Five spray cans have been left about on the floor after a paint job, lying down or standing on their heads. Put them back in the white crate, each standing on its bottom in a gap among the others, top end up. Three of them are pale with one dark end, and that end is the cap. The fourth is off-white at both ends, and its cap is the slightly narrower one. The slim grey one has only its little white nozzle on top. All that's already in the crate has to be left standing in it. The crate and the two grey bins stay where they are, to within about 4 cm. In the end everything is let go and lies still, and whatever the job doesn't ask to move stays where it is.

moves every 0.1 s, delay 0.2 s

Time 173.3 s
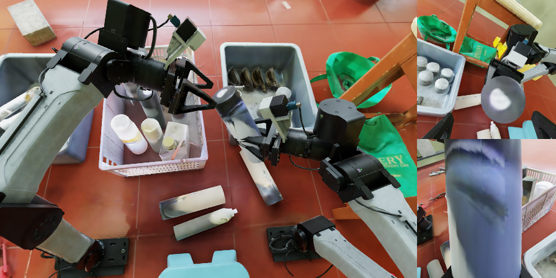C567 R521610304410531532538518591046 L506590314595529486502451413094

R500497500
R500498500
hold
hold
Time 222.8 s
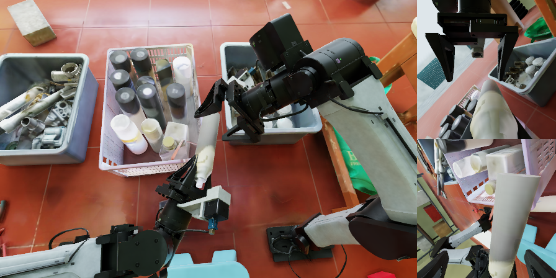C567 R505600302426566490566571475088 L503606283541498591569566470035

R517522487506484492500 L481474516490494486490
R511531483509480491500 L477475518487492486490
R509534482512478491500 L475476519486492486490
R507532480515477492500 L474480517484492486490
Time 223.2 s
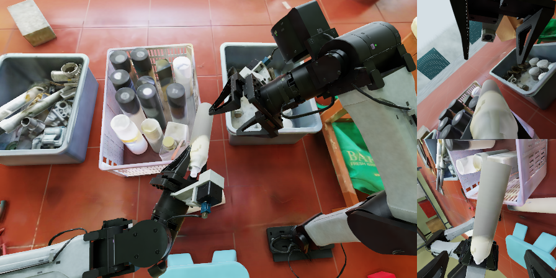C567 R511598301427568488569572488088 L498601289534503594577555470034

R507530481517476492500 L473484516483492487490
R505529483519476493500 L471486514482491487490
R504531485519477493500 L469486513482491487490
R504533486519477492500 L467485512481490487490
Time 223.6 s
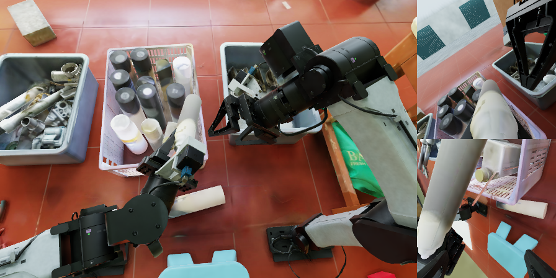C567 R511604294432571482570570514088 L491596295527516595585541469034

R504532487520477493500 L466485511481489487490
R504531488520477493500 L467486509480489487490
R504531488520477493500 L468490507479489489490
R504531489520477493500 L469494504478489490490
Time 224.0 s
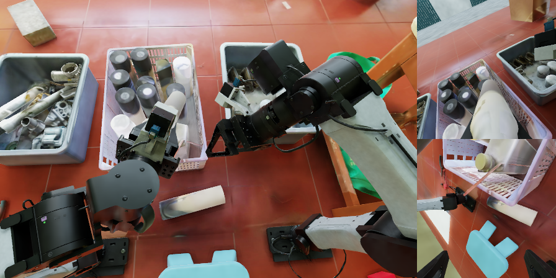C567 R510610288438576481565564541088 L481590300520531593593524472034

R505531489520477493500 L470495502478488490490
R505532489520477493500 L470495500478488490490
R505532490520478493500 L470495498478488490490
R505532490520478494500 L470496495478488490490
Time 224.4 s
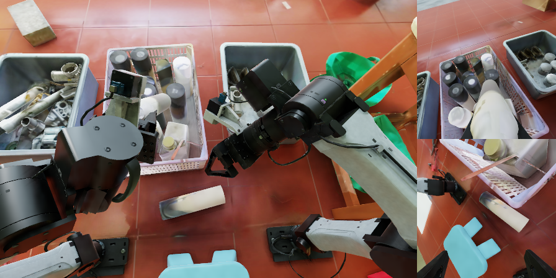C567 R509616283443580481554554565088 L473587303513549586598509480034

R505531491520478494500 L472496493478488490490
R505531491520477494500 L474498491479489490490
R505531492520477494500 L476499490480489491490
R505532492520477494500 L479501489482491493490
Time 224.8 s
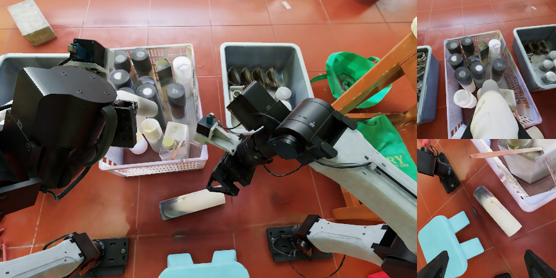C567 R508622278447583483537541584088 L465584303509566575600495493034

R505532492520478494500 L483501490484492494490
R504532493521478494500 L489501491489495496490
R504533495521478494500 L493501493494497498490
R503535496521478494500 L496500495
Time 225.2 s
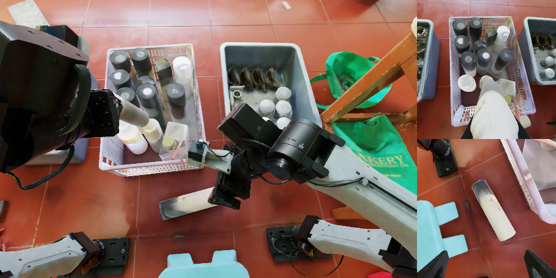C567 R507629273452586485516525595088 L459584302508577563599487504034

R502536497521478494500 L497498499
R500540498521478494500 L497496501
R499543499521478495500 L497495502
R498546502519482495500 L497495502
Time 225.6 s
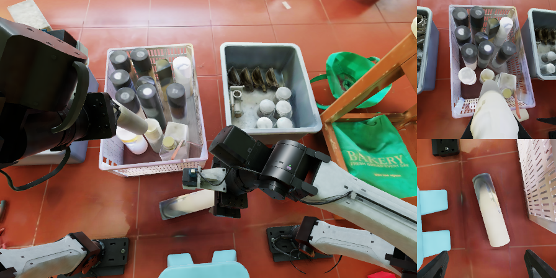C567 R506638269455589490494509599088 L459585300508579560599486504034

R498545504516485496500 L497495502
R497540506514489497500 L497495503
R498536507511492496500 L497495502
R500534506508495495500 L497495503
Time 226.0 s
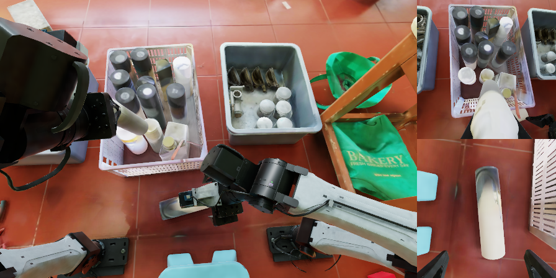C567 R504648268457590494477495597088 L459585300508580560599486504034

R502533505506497494500 L497495503
R505532503505499494500 L497495503
R506529502504499493500 L497495503
R507528502503500493500 L497495502
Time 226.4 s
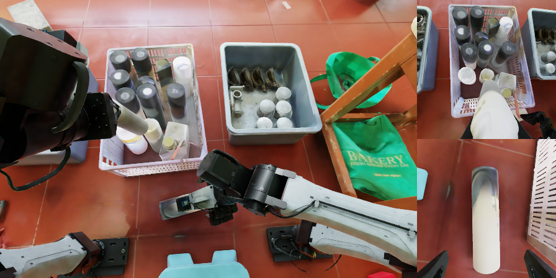C567 R502654269455589496473490596088 L459585300508580560599486504034

R508527503503500493500 L497495502
R509529502502500492500 L497495502
R510528501502500492500 L497495502
R510526501502500492500 L497495502
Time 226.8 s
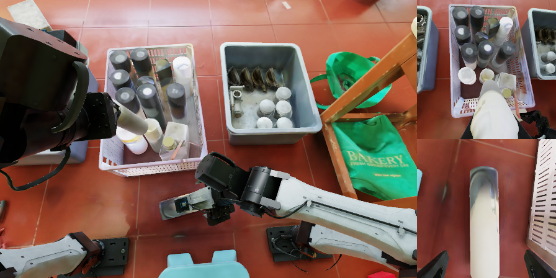C567 R500656269454589497473489596088 L459585300508580560599486504034

R512523500502500492500 L497495502
R512521500502500492500 L498495502
R513520500502500492500 L498496502
R514521500502500491500 L498497502
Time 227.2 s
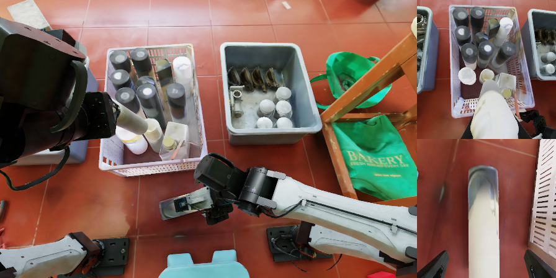C567 R500657269454589497473489596088 L459585300508579560599486505034

R514521499502500491500 L499499501
R514521499502500491500
R514521499502500491500
R514521500502500491500
R514521500502500491500
R513518500501500492500
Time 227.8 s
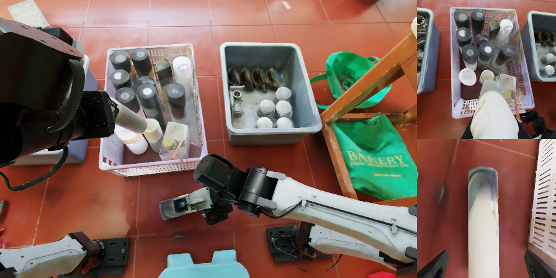C567 R500658269455589498473488595088 L458584301508579561599486505034

R511514500501500494500
R510513500501500494500
R510513500501500494500
R510512500501500494500
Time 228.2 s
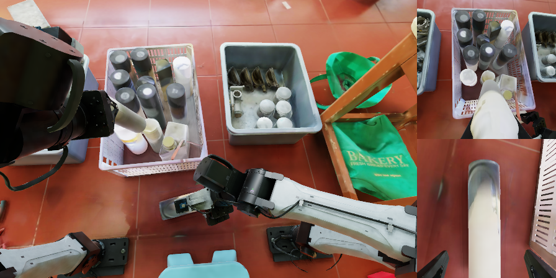C567 R501659269456590498472489595088 L458584301507578562599486506034

R510512500501500494500
R510512500501500494500
R510512500501500494500
R510512500501500494500
R509512499500500495500
R507509498500500496500
R504505499
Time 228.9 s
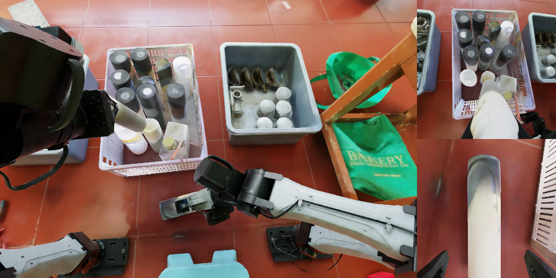C567 R502661270459591499472488595088 L458584301507578562599486506034

R502502499
R502502499
R502502499
R502502499
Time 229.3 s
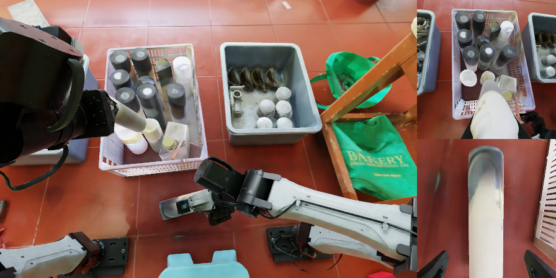C567 R503663270460592499472489595088 L458584301507578562599486506034

R502502499
R502502499
R502502499
R502501499
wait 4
R492513501499500500500 L498511494498502502490
R485526502498500501500 L496521488496504504490
R484525502 L496520488496504504490
R485521502500500504500 L501524496494504504490
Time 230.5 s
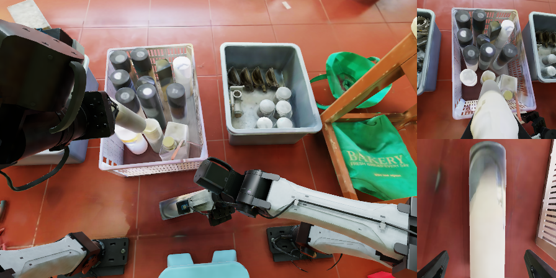C567 R503666269463593498471491595088 L457587300506580560599488506034

R483513502501500506500 L507530505493503504490
R483514502501501506500 L509537508491503504490
R485514502500501505500 L509542509490503504490
R487511503500501505500 L510542510490503503490
